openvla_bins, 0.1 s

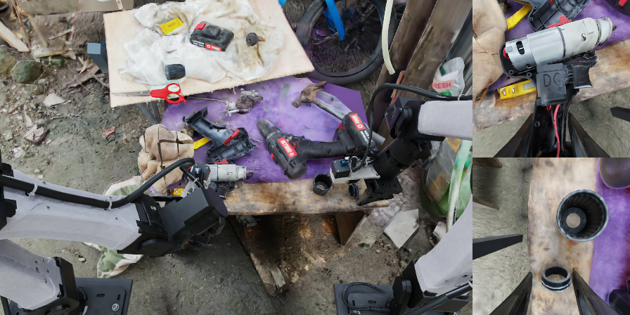R 277 77 775, -34 58 74, -12 -81 57, 52. L -82 119 740, 17 -6 98, 95 26 -15, 43. Camera 703, 0 -56 -83

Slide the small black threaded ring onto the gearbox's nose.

128 128 128 129 127 128 34 128 128 128 128 128 128 0
